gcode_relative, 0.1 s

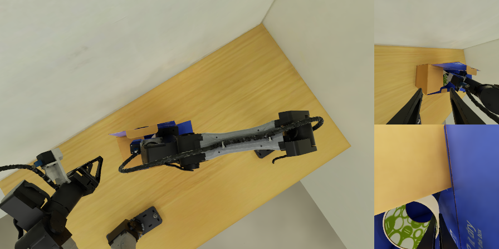R 223 53 135, 47 18 -86, 82 -46 35, 7. L 241 238 267, 43 -61 -66, -16 -77 61, 51. Camera 128 7 949, 10 -6 -99, -53 -85 0

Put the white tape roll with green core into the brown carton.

T1 G91 G1 X0.9 Y2.7 Z-6.1 A0.6 B-0.2 C0.0 S0.0
T2 G91 G1 X0.0 Y0.0 Z0.0 A0.0 B0.0 C0.0 S50.4
